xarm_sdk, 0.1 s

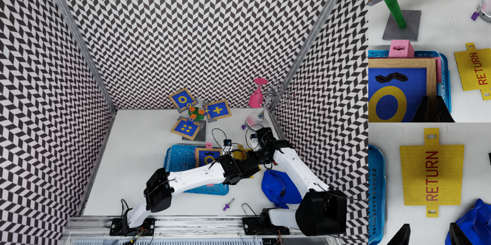R 275 -289 113, 25 1 -97, 6 -100 0, 51. L 249 -117 175, 70 -3 -71, -5 -100 -2, 12. Camera -107 58 905, 63 1 -78, -1 -100 -1
right.set_servo_cartesian([275.1, -288.5, 113.2, 180.0, -14.2, 3.5])
right.set_gripper_position(456)
left.set_servo_cartesian([249.3, -117.4, 175.3, -178.7, -44.6, -4.0])
left.set_gripper_position(112)

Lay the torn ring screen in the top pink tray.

right.set_servo_cartesian([275.2, -288.5, 113.4, 180.0, -14.3, 3.5])
right.set_gripper_position(466)
left.set_servo_cartesian([248.3, -117.5, 172.0, -178.7, -44.6, -3.9])
left.set_gripper_position(0)
